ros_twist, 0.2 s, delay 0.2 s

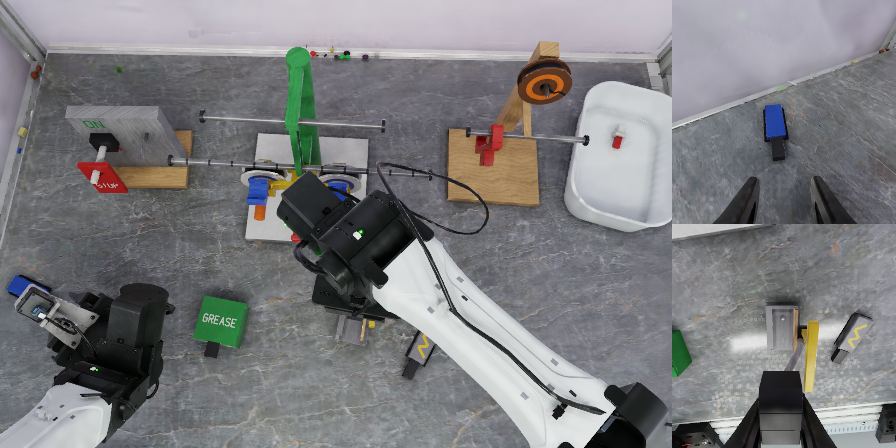R 274 -21 148, -2 0 -100, -16 -99 0, 22. L 262 392 70, 46 79 -41, 87 -49 2, 37. Camera 142 2 817, 33 1 -94, 3 -100 0

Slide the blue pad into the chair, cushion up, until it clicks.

right_twist: {linear: {x: 0.000, y: 0.000, z: 0.000}, angular: {x: 0.00, y: 0.00, z: 0.00}}
right_gripper: {position: 0.011}
left_twist: {linear: {x: -0.041, y: 0.015, z: -0.106}, angular: {x: 0.01, y: 0.25, z: 0.02}}
left_gripper: {position: 0.038}
